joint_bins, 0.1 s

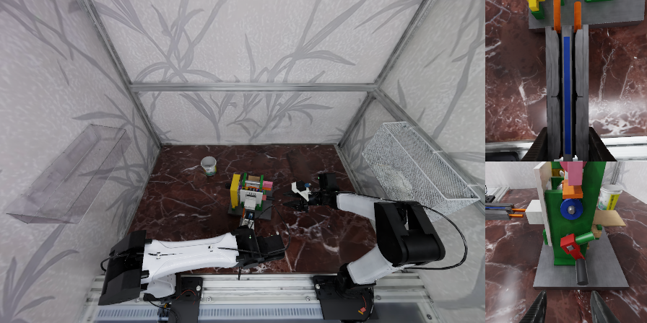R joints 4 96 43 -7 -67 -57, 306 -133 110, 16 93 -34, 99 -17 0, 44. L joints -77 88 65 -66 -23 -66, 122 60 122, 38 8 -92, -17 -97 -15, 36. Camera -51 61 800, 64 -1 -77, -1 -100 0

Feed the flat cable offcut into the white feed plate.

128 128 128 128 128 128 120 130 129 129 129 128 131 67
